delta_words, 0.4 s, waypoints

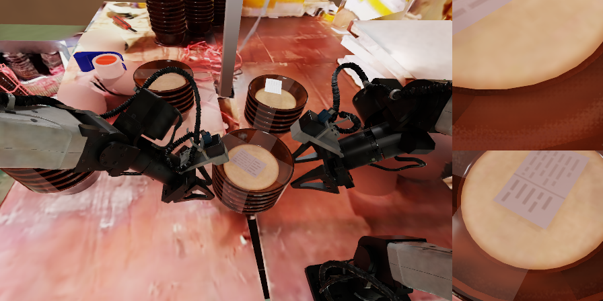R 163 338 228, -73 68 3, 11 7 99, 59. L -13 391 210, 74 68 -2, 11 -15 -98, 33. Camera 465, 5 78 63, 100 -7 0

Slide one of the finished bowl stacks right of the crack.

R right 5 away 1 tipnear 1 tipright 1 close 1 L right 5 up 7 away 17 tipaway 5 ccw 1 tipright 1 close 1
